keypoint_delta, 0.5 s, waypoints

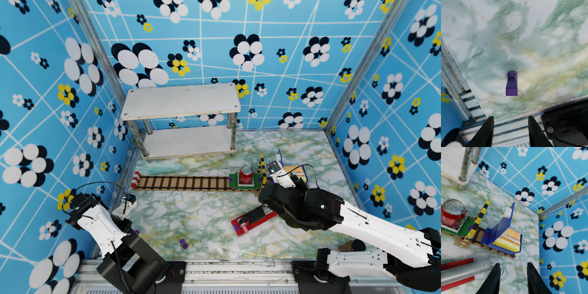R 220 588 345, 18 44 88, 79 -59 14, 33. L -375 785 242, 4 99 13, 94 1 -33, 40. Camera 894, -1 77 64, 100 1 0

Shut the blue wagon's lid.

R469534522545433528498387511 L500500500496500502504500499
